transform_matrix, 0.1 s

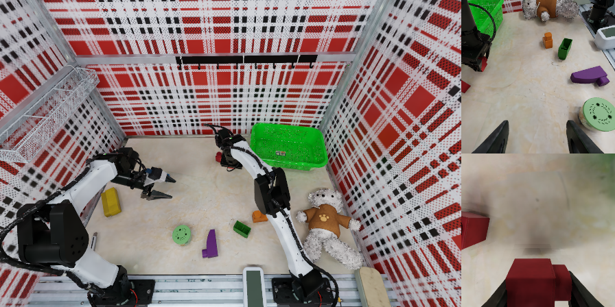R 505 -78 45, 31 -6 -95, -20 -98 -1, 51. L 301 161 181, -1 -86 -51, -99 8 -12, 57. Camera -52 -69 805, 64 0 -77, -1 -100 -1
right matrix: 0.930 -0.200 0.307 0.505 -0.192 -0.980 -0.057 -0.078 0.312 -0.006 -0.950 0.045; gripper: 0.051
left matrix: -0.143 -0.990 -0.010 0.301 -0.501 0.081 -0.861 0.161 0.853 -0.118 -0.508 0.181; gripper: 0.057

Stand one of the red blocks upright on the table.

right matrix: 0.935 -0.048 0.353 0.496 -0.070 -0.996 0.049 -0.073 0.349 -0.071 -0.934 0.091; gripper: 0.010
left matrix: -0.143 -0.990 -0.011 0.301 -0.501 0.081 -0.861 0.161 0.854 -0.117 -0.508 0.181
